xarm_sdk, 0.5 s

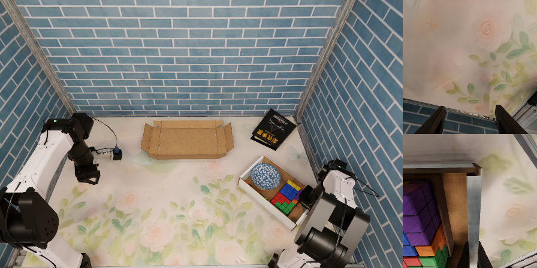R 207 -452 62, -1 3 -100, -73 -68 -1, 9. L 302 306 168, -1 1 -100, -94 -35 1, 60. Camera -119 -62 895, 64 -1 -77, -1 -100 0
right.set_servo_cartesian([207.5, -452.3, 61.9, -179.4, 1.5, -46.8])
right.set_gripper_position(80)
left.set_servo_cartesian([301.7, 306.2, 168.1, 179.7, 0.7, -69.3])
left.set_gripper_position(557)

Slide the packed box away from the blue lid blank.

right.set_servo_cartesian([204.8, -477.3, 64.9, -179.5, 0.6, -64.8])
right.set_gripper_position(0)
left.set_servo_cartesian([301.7, 306.2, 168.2, 179.7, 0.8, -69.2])
left.set_gripper_position(563)
